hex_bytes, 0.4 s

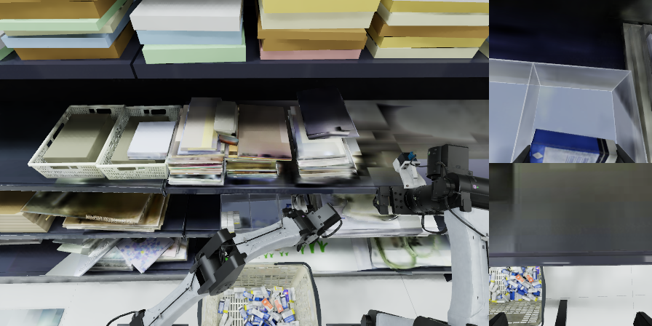R 394 584 356, 0 89 46, 100 0 -2, 95. L 174 800 461, -4 62 78, 99 -8 11, 58. Camera 882, 0 76 65, 100 0 0

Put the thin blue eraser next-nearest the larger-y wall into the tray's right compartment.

8008008008008008000007D27F697B8516B771E80C
